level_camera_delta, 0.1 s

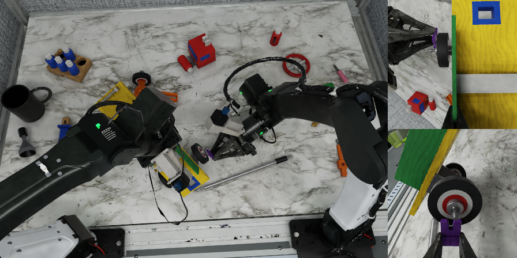R 49 726 229, -78 44 -45, -29 39 88, 20. L -57 639 229, 35 89 29, -77 45 -45, 4. Camera 790, -1 93 38, 100 1 0

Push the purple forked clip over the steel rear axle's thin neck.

R499500504501500500480 L500500500500500500496
